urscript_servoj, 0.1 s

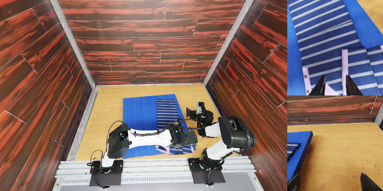R joints -7 90 15 59 -10 2, 370 -322 102, 96 6 -29, 4 -100 -7, 92. L joints -83 113 95 -57 -32 -52, 146 -106 147, 55 -14 -82, -40 -91 -11, 33. Camera -147 73 867, 66 -1 -75, -2 -100 -1
servoj([-0.1243, 1.5770, 0.2534, 1.0288, -0.1777, 0.0309]) # right
rq_move(0) # right
servoj([-1.4445, 1.9693, 1.6574, -0.9997, -0.5570, -0.9100]) # left
rq_move(164) # left

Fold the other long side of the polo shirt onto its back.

servoj([-1.4484, 1.9489, 1.6424, -0.9408, -0.5139, -0.9565]) # left
rq_move(162) # left
